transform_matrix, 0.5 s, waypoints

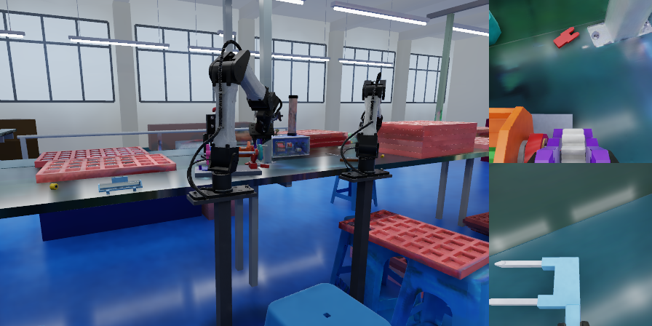R 403 -704 60, 69 -31 -65, -40 -92 1, 8. L 306 19 134, 69 -19 -70, -27 -96 -1, 35. Camera -882 649 288, 89 -42 -18, -43 -90 0
right matrix: 0.605 -0.397 0.690 0.403 -0.251 -0.918 -0.308 -0.704 0.756 0.013 -0.655 0.060; gripper: 0.008
left matrix: 0.674 -0.270 0.687 0.306 -0.197 -0.963 -0.185 0.019 0.712 -0.010 -0.702 0.134; gripper: 0.035

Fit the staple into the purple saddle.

right matrix: 0.530 -0.335 0.779 0.365 -0.131 -0.940 -0.315 -0.706 0.838 0.065 -0.542 0.163; gripper: 0.000
left matrix: 0.669 -0.270 0.693 0.305 -0.194 -0.963 -0.188 0.019 0.718 -0.009 -0.696 0.136; gripper: 0.000
